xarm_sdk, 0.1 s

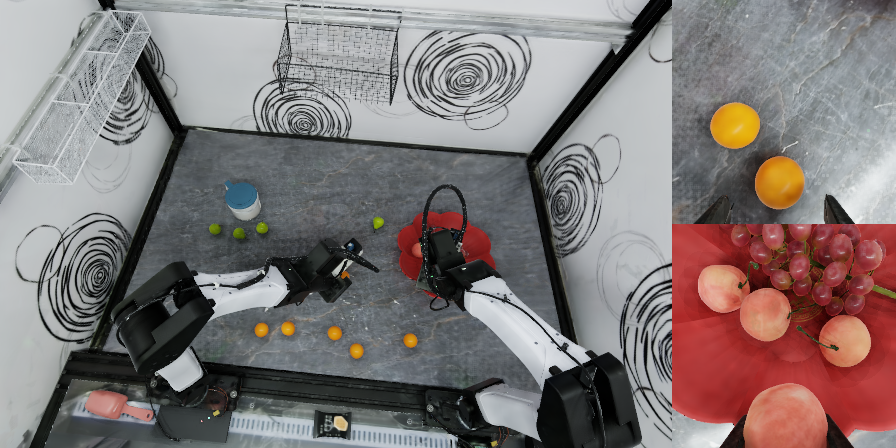R 277 -227 87, 38 -12 -92, -26 -96 2, 36. L 276 9 47, 40 -40 -82, -71 -70 -1, 54. Camera -38 4 896, 48 3 -88, 9 -100 2
right.set_servo_cartesian([277.0, -226.8, 86.8, 178.9, -23.5, -14.8])
right.set_gripper_position(335)
left.set_servo_cartesian([275.7, 9.0, 46.6, -179.5, -34.5, -45.7])
left.set_gripper_position(505)

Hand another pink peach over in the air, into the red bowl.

right.set_servo_cartesian([285.3, -225.3, 62.8, 179.4, -23.8, -15.1])
right.set_gripper_position(205)
left.set_servo_cartesian([283.1, 0.1, 16.9, -179.7, -35.0, -45.8])
left.set_gripper_position(497)
